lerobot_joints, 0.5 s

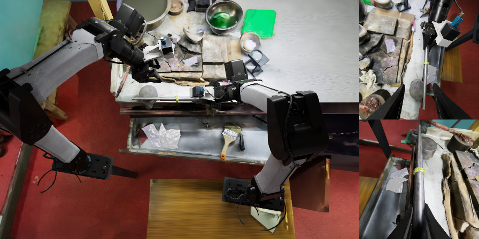R joints 21 111 58 -16 -46 -77, 312 -61 33, -2 76 -64, 96 19 19, 22. L joints -23 99 83 -54 29 43, 325 81 166, 8 -56 -83, -95 -28 10, 56. Camera -16 -50 792, 29 5 -95, 17 -99 0
{"right_j1.pos": 20.7, "right_j2.pos": 111.2, "right_j3.pos": 58.2, "right_j4.pos": -15.9, "right_j5.pos": -46.1, "right_j6.pos": -76.6, "right_grip.pos": 23, "left_j1.pos": -23.3, "left_j2.pos": 99.2, "left_j3.pos": 82.7, "left_j4.pos": -54.0, "left_j5.pos": 28.8, "left_j6.pos": 43.2, "left_grip.pos": 59}

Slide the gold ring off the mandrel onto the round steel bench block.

{"right_j1.pos": 19.4, "right_j2.pos": 102.5, "right_j3.pos": 51.5, "right_j4.pos": -4.1, "right_j5.pos": -46.7, "right_j6.pos": -74.1, "right_grip.pos": 0, "left_j1.pos": -26.2, "left_j2.pos": 103.0, "left_j3.pos": 85.2, "left_j4.pos": -52.1, "left_j5.pos": 33.2, "left_j6.pos": 40.9, "left_grip.pos": 50}
